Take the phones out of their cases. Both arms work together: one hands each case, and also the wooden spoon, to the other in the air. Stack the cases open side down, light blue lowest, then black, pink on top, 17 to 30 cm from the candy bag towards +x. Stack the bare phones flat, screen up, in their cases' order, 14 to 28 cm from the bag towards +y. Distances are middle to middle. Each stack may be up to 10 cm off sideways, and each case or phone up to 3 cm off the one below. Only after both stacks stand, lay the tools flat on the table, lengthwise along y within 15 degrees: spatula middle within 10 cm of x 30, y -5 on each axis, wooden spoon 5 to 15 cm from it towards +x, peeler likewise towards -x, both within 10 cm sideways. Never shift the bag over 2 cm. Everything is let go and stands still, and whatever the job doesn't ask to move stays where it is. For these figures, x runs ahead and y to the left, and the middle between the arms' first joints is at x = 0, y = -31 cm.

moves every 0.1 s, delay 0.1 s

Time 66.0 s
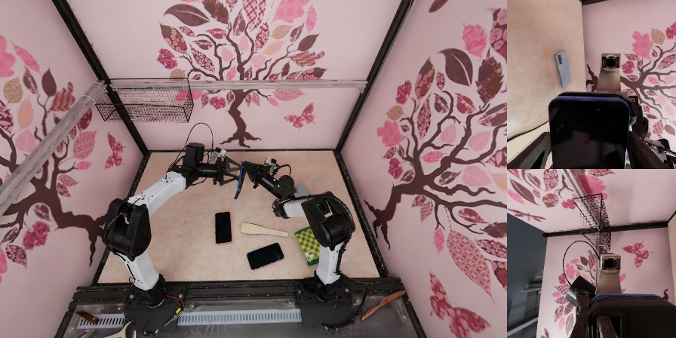C551 R490658386421472555468595503006 L486667380593533518534406497070

L501501499500500500489
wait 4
L500501499499500500514
L500501499499500500513
L499501499500500500510
L499502499
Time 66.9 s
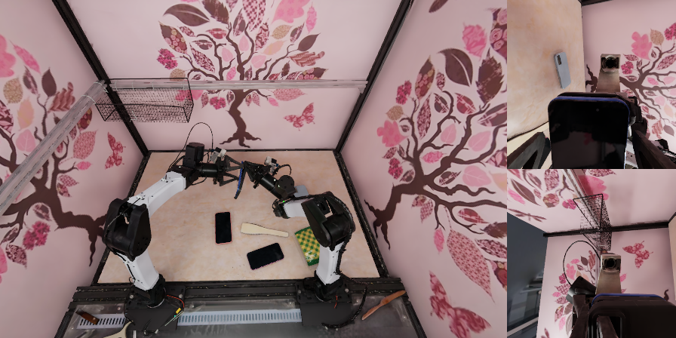C551 R490658386422472555468595503006 L486666380593532519533406497082

L499502499
hold
L502500497
L505500495500501501500
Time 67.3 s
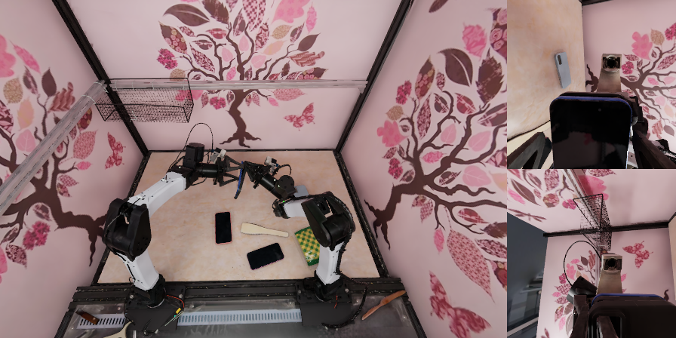C551 R490658386422472555468595503006 L486667380593533519534406497082

L504500496
L504499497
L502498497
L501498498500501500476
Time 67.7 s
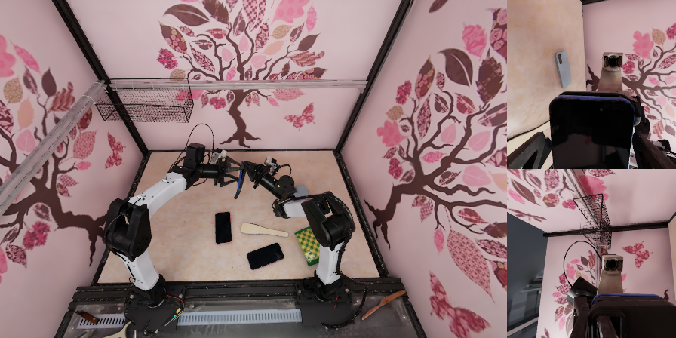C551 R490658386422472555468595503006 L486667380593533518534406497082

L501498498500501500476
L501498498500501500486
L501499498499501500489
L501499498499501500489
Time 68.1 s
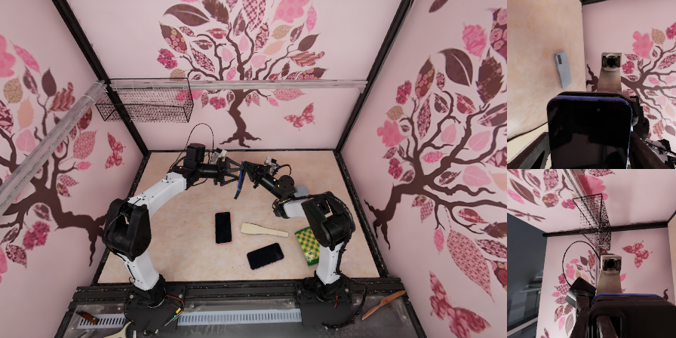C551 R489658386421472555469595503006 L486667380593533518534406497070

L501499498499501500489
L501499498
L501499498
L501499498
L501499498
L501499499
hold
